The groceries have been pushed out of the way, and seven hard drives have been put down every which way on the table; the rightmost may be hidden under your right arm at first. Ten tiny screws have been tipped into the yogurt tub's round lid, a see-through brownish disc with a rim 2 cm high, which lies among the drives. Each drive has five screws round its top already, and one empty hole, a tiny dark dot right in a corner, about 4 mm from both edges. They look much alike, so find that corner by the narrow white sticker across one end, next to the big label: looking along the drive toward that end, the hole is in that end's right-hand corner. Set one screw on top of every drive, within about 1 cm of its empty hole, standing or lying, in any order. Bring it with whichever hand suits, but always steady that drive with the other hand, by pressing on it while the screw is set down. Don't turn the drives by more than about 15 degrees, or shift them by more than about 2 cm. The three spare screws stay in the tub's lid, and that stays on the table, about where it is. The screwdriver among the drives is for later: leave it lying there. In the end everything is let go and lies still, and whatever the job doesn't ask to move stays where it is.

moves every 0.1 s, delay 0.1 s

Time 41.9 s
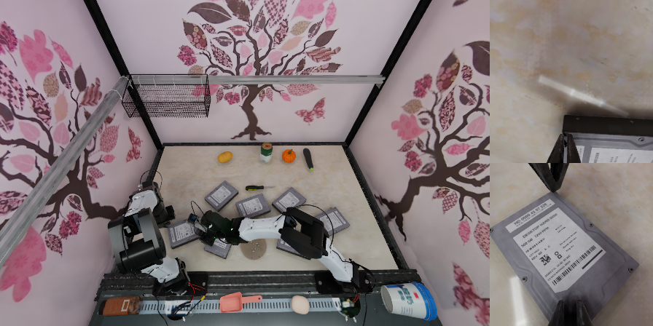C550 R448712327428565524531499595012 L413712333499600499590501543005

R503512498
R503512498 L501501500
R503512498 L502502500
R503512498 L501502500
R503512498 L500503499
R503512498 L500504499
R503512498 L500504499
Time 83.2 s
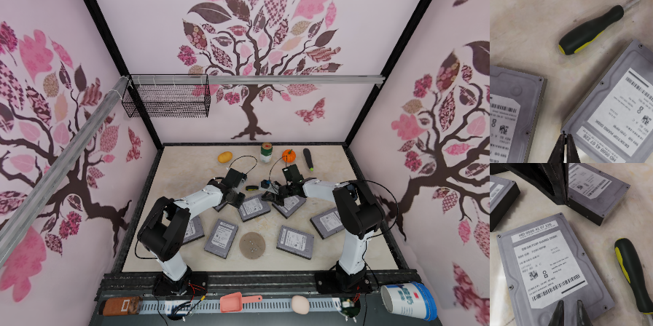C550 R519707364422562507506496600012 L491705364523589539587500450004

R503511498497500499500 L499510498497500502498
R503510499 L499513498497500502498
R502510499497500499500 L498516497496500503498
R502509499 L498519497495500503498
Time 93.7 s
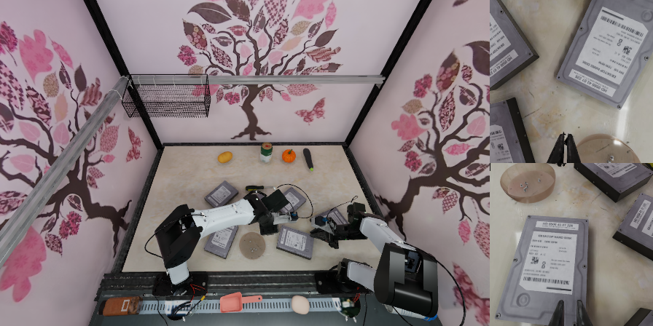C550 R567704321425563518522500597012 L531699328534593514515510402005

L540498524496454484497
L532502519496461487497
L526505516497468489497
L519504513499478492497
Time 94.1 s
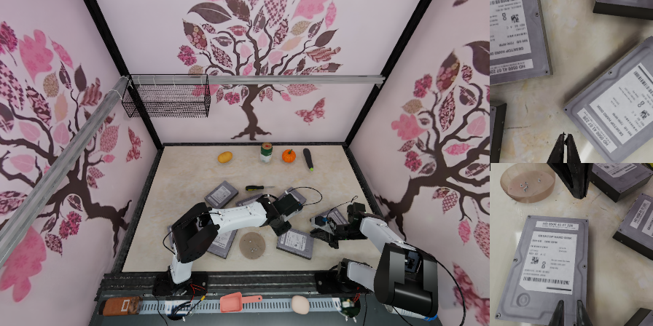C550 R567704321425563518522500597012 L540703332533592522553501415005

L514502511501486494497
L512497510502492495497
L511494510503495496497
L511491510503497496497
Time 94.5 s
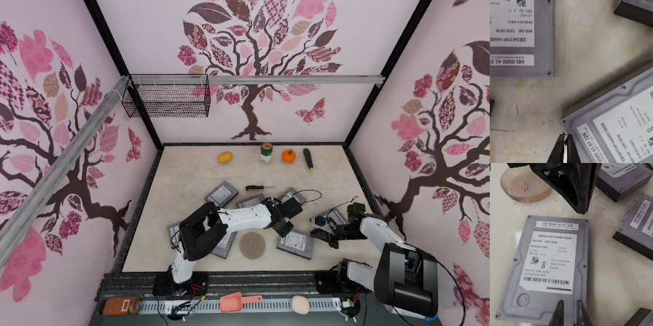C550 R567704321425563518522500597012 L541708332530592524564498424005

L511490509504498496497
L510489508504499496497
L509490508504499496497
L509490508504500496497
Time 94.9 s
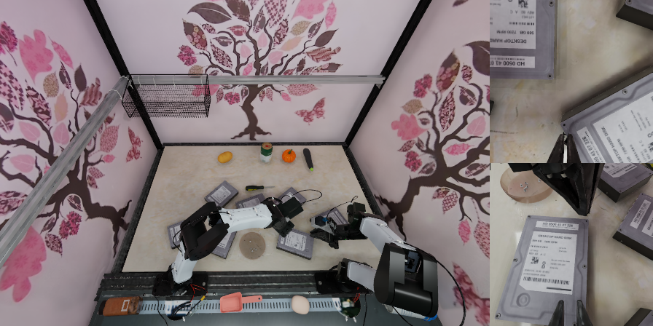C550 R567704321425563518522500597012 L541708333530592524566498425005

L509490508504500496497
L508490507503500496497
L506492506502500497497
L503495503
L501498502
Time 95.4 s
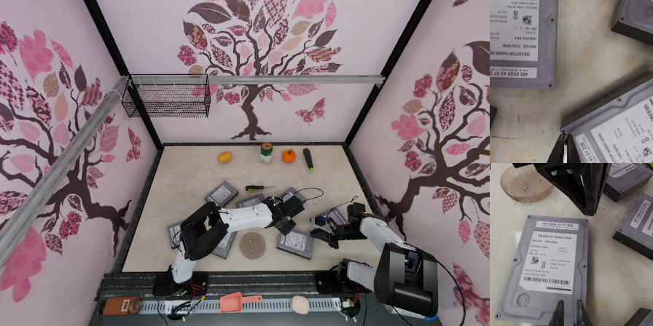C550 R567704321425563518522500597012 L543706334533591527566498425005

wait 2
R501504500
R501508499 L500501500
R501512499 L500501499
R502513499 L500502499
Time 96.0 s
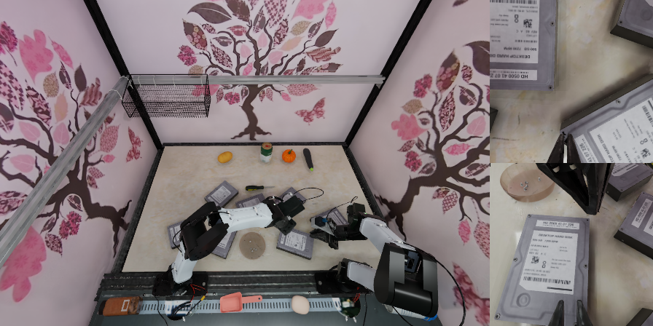C550 R567705321425563518522500597012 L544706334533590527566498425005

R502514501 L499503499
R502513503 L499503499
R502511503503500499500 L498508498499500502497
R502509504504500499500 L497512497498500503497
